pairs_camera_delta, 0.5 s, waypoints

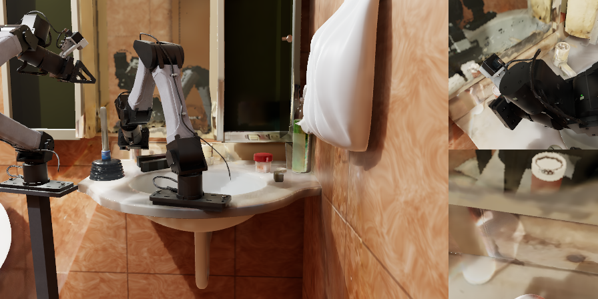R -316 -8 1412, -8 39 92, 100 -1 9, 53. L -416 -212 1184, 66 30 69, 68 16 -72, 59. Camera 331, 0 -98 -20

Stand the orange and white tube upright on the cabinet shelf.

R: position x=+0 y=+2 z=+1 rotation rx=-0.6 ry=-1.2 rz=+0.1 grip=-25 | L: position x=+0 y=+0 z=+0 rotation rx=+0.0 ry=+0.0 rz=-0.1 grip=+1
